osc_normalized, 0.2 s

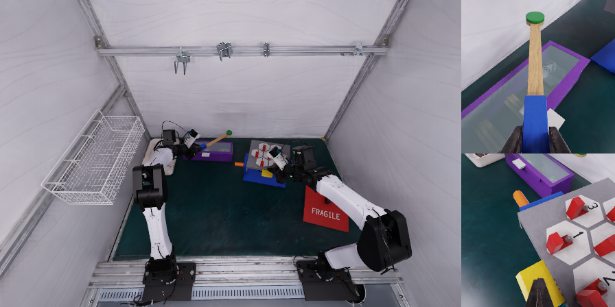R 366 -119 205, 54 60 -59, 75 -66 0, 0. L 561 226 143, 54 -69 -48, -80 -60 -3, 21. Camera -133 64 887, 66 -1 -75, -2 -100 0

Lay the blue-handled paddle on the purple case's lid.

[0.000, 0.000, 0.000, 0.000, 0.000, 0.000, 1.00, 0.018, 0.014, -0.010, 0.000, 0.005, -0.021, 0.80]
